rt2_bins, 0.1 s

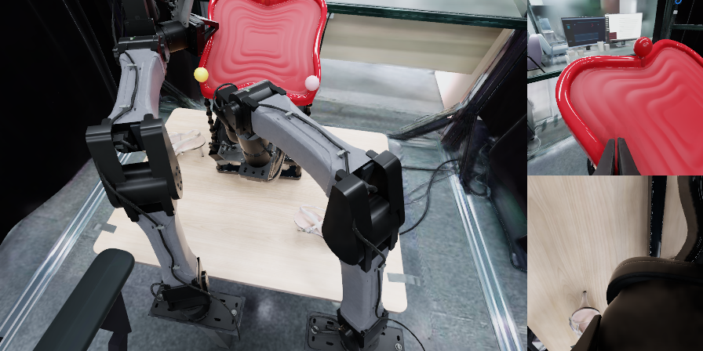R 284 76 170, 22 -9 -97, 97 -6 23, 23. L 522 242 395, 85 -51 -14, -52 -85 -4, 4. Camera -121 0 700, 60 11 -79, 18 -98 0

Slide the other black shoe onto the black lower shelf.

0 133 125 129 129 127 131 255 128 128 128 128 128 128 242
